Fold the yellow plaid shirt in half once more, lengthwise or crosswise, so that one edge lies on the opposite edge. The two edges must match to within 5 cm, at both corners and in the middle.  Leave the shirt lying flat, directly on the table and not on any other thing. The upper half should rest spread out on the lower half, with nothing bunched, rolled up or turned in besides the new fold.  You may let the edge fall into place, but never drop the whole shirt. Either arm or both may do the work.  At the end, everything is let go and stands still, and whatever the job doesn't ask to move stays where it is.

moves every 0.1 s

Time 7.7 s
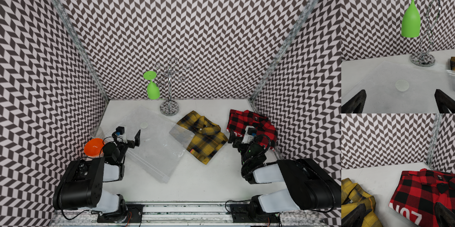C551 R595665360514512598599502486095 L443662361522506597598500478096

R495502497493502504462
R490505494487504508462
R486505492482506511480
R487511492477509513500
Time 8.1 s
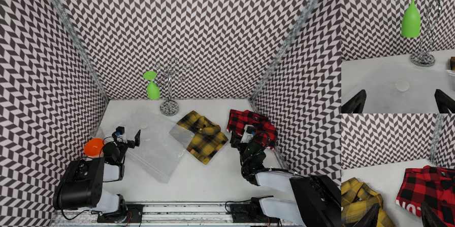C551 R590662358513519597599507486058 L443662361522506597598500478096

R490522490472511513500
R492529486469512513500
R493530483469512513500
R492526482470512513500
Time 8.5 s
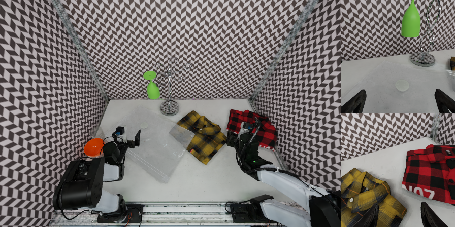C551 R585667357515545588596515476058 L443662361522506597598500478096

R492521482471512513500
R491517482472512513500
R491517481473511512500
R491519480472511512500
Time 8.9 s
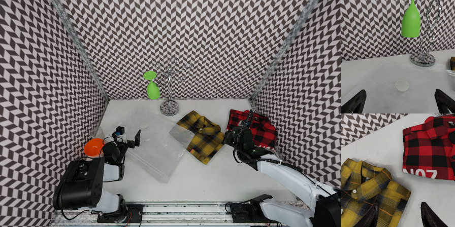C551 R581670354516566574591520463058 L443662361522506597598500478096

R489519479472510513500
R488516480473509514500
R484516479473509514500
R481517477473509514500
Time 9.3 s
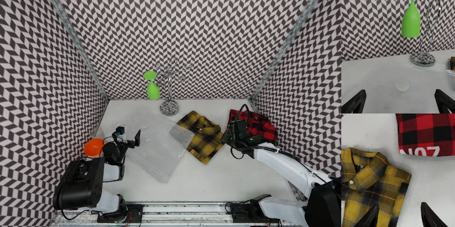C551 R577674351511583554584521451058 L443662361522506597598500478096

R480519477473509514500
R479519476474509513500
R485513480480507510500
R486511482482506509500
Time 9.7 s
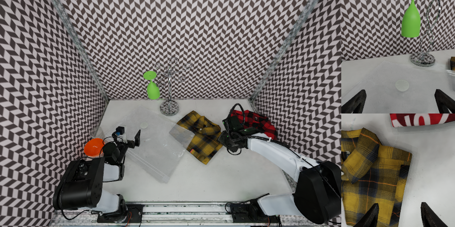C551 R572679346504594534578518440058 L443662361522506597598500478096

R487509484483506509500
R487509486484505508500
R491506489488504506500
R493504489489504505500
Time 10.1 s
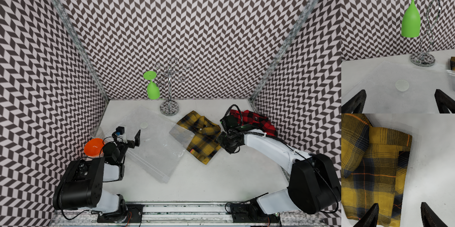C551 R569682344498597523575517436058 L443662361522506597598500478096

R494503491489504505500
R493503492489504505500
R494505491489504505500
R495505491488504505500
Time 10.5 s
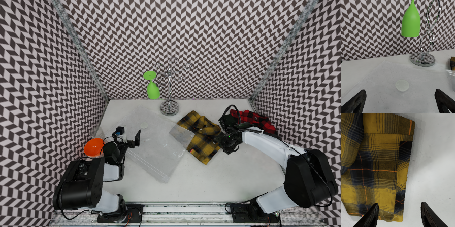C551 R566684342493599515572515433058 L443662361522506597598500478096

R497503492490504504500
R499501494493503502500
R501499494495503501500
R502498495496502500500
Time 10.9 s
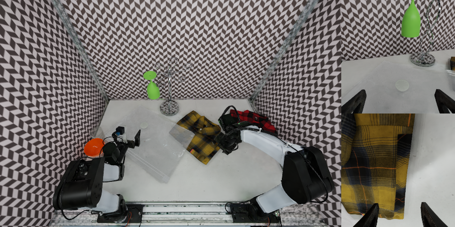C551 R565685342490599511571515431058 L443662361522506597598500478096

R502498496496502500500
R503498496496502499500
R503498497497502499500
R502500497
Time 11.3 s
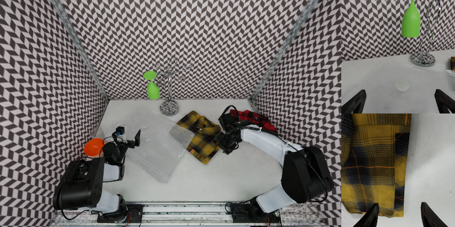C551 R565684341490599509570513430058 L443662361522506597598500478096

R502501498
hold
hold
hold
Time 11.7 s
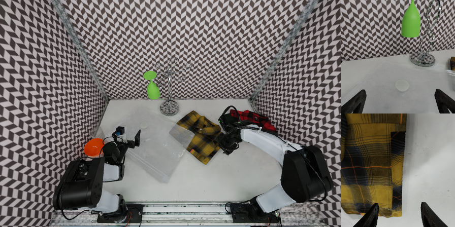C551 R565684340491599507569511429058 L443662361522506597598500478096

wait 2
R501507502501499500500
R502514503
R502519503501498500500
R502521502
R502518500500497500500
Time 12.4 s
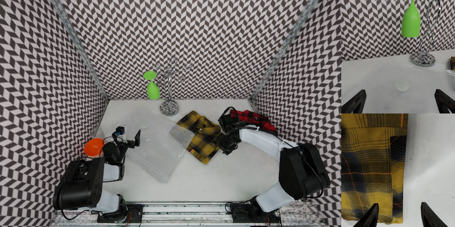C551 R566688342491599507569512428058 L443662361522506597598500478096

R501515499501497500500
R501514499501497500500
R500514497500497500500
R500515497
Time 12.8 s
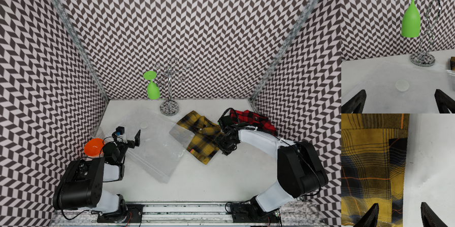C551 R566691342491599508569512429058 L443662361522506597598500478096

R501515497
R501513496
R501510496
R500507496
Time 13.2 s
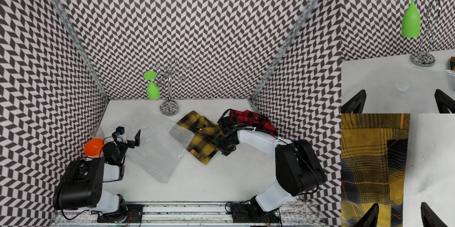C551 R566693342491599508569512429058 L443662361522506597598500478096

R500507496
R501507495
R500506495
R500503497
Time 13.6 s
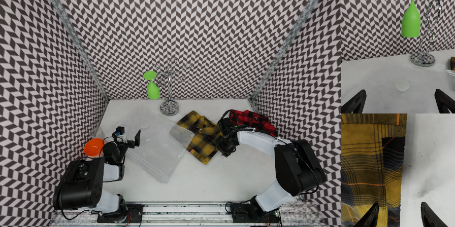C551 R567694341491599508570512430058 L443662361522506597598500478096

hold
hold
hold
R500500499500500500460
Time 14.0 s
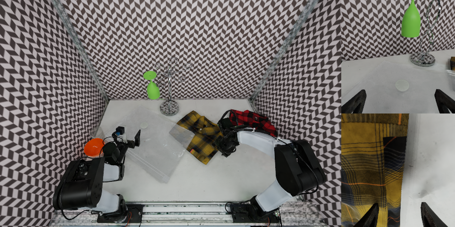C551 R566694342491599508571512431049 L443662361522506597598500478096

R500500499500500500460
R501500499500500500461
R502501496498500499481
R501500497499500499492
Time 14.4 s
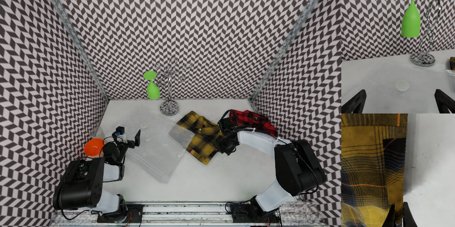C551 R566694342490599509571513430009 L443662361522506597598500478096

R500500498499500499492
R500500498499500499492
R501500498
R501500498
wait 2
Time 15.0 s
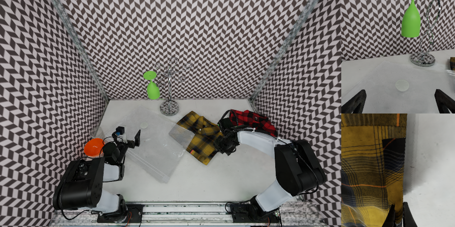C551 R566694342490599508571513430009 L443662361522506597598500478096

hold
R509491490
R516482482500501501492
R523476472501501501492
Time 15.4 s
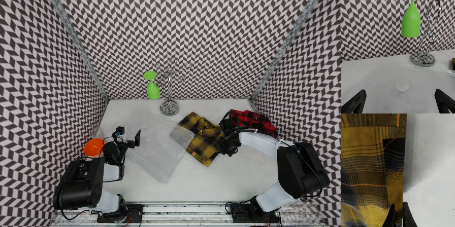C551 R569693338491599507570511430009 L443662361522506597598500478096

R527471470503501502492
R519477478503500503492
R518481477503499503492
R519483476503498505492
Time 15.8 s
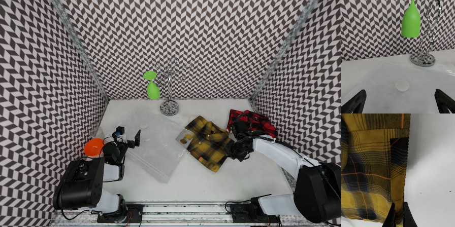C551 R577686330490599509569513429009 L443662361522506597598500478096

R522481472504498505492
R527471468506497507492
R529465466508496508492
R522455472508496508492
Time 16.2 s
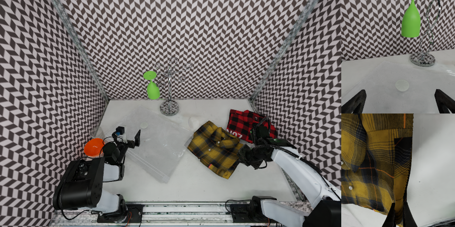C551 R588677320487598515565520427009 L443662361522506597598500478096

R512448478506494507492
R500460490504493506492
R495473498504493505492
R494487500504495504492
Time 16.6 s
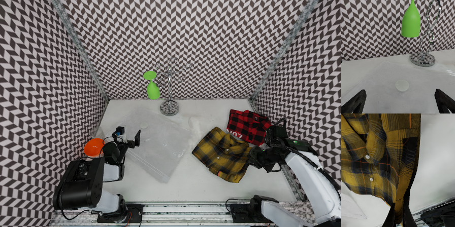C551 R591668315484598515567522429009 L443662361522506597598500478096

R494491502504497504492
R494490506506498504492
R495490507506498503492
R496491507506498503492
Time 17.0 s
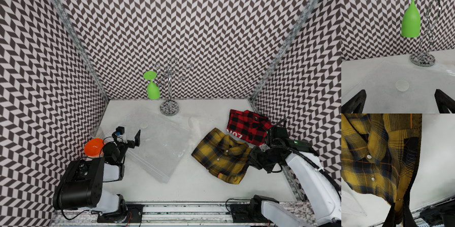C551 R590667315482597515568524430009 L443662361522506597598500478096

R497493507505499502492
R499496505503500501492
R500497504
R500499504
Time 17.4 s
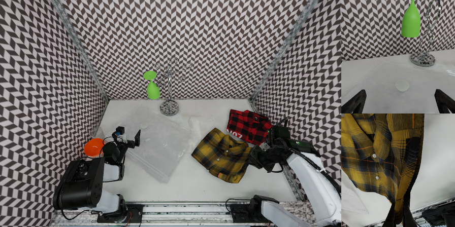C551 R589666315480596518568527432009 L443662361522506597598500478096

R501499503
R501500502
hold
R490494509499500498492
R480487517498500496492
R474484522497500495492
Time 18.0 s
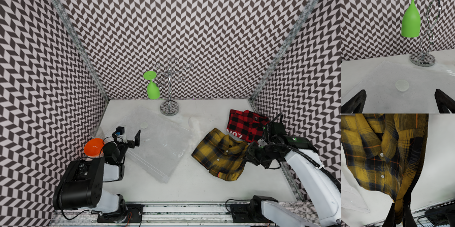C551 R585663319480596518571527435009 L443662361522506597598500478096

R473489524494503494492
R475495523491506492492
R476498523490506491492
R477502523491507491492
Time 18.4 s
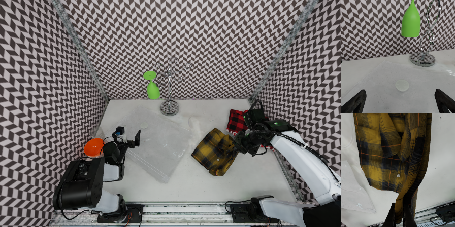C551 R575659328484598514574521436009 L443662361522506597598500478096

R477505524492507490492
R478507522492506490492
R478510523493506490492
R478513523493506490492
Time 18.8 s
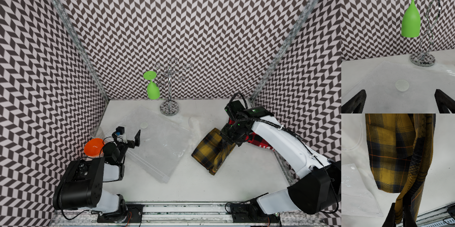C551 R564660339491599508574512434009 L443662361522506597598500478096

R481515521493506489492
R481519521494505489492
R481522520495505489492
R488518514497505490492
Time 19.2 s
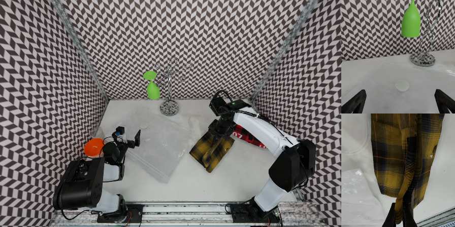C551 R555665347498600503574504432009 L443662361522506597598500478096

R488520516498504490492
R489520516499504490492
R492518514499503491492
R494520512499502491492
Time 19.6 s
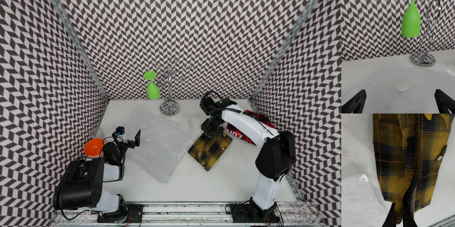C551 R550670351503600501573499431009 L443662361522506597598500478096

R496518510500502491492
R496516511500502492492
R499514507500502492492
R500513506500502493492
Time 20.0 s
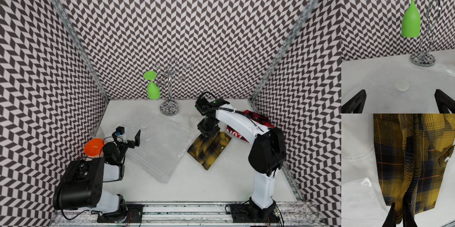C551 R547673354505600500572496431009 L443662361522506597598500478096

R501512505500502493493
R500512506500502493492
R501513505500501493492
R501513504500501492492
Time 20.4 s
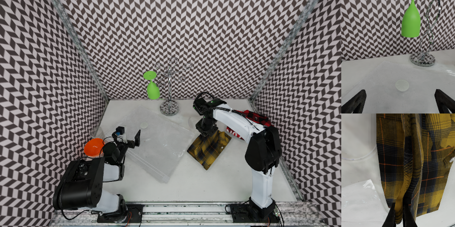C551 R545675356506600500572496431009 L443662361522506597598500478096

R502513504500501492492
R502513503500501492492
R504512502500501493492
R506510500499501493492
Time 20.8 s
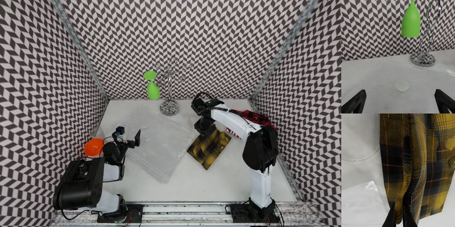C551 R544676357507600501572495430009 L443662361522506597598500478096

R506509500499501493492
R507509499499501493492
R507508499499501493492
R507508498499501493492
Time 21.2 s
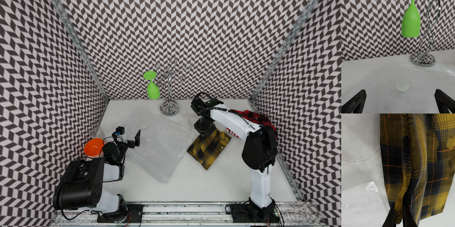C551 R544677357508600501571495430009 L443662361522506597598500478096

R507508498499501494492
R507506498499500495492
R507504498499500496492
R506503497499500497492
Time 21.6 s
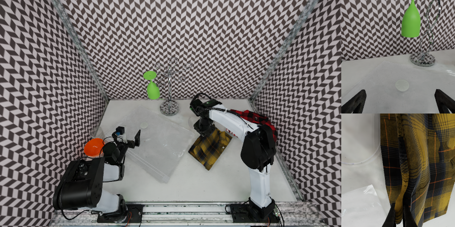C551 R545678358511599501571493430009 L443662361522506597598500478096

R505503497
R503503497
R502503497
R501502497
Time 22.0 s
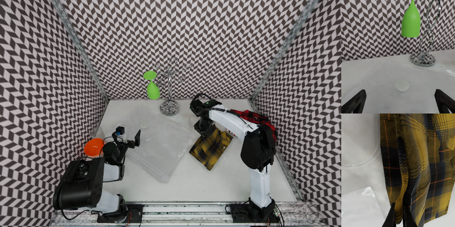C551 R546678358513599501571491430009 L443662361522506597598500478096

R501501498
R500501498
hold
hold
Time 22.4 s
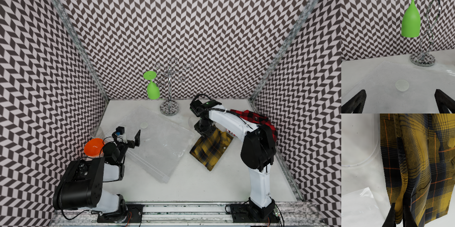C551 R546679357513599501571491430009 L443662361522506597598500478096

R499500499499500501521
R499500499499500501521
R499499499499500501516
hold
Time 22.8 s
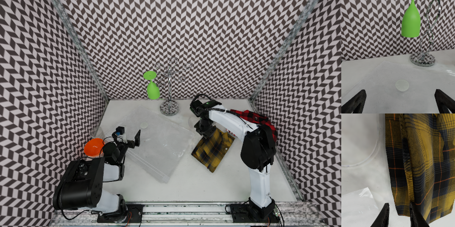C551 R546679357514599500571490430028 L443662361522506597598500478096

hold
hold
R496492502
R494485504
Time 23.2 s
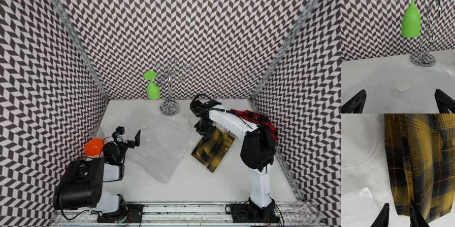C551 R546678357514599499571490430028 L443662361522506597598500478096

R494474505503500504500
R495466504507500508500
R498456501511499512500
R498442500516498516500
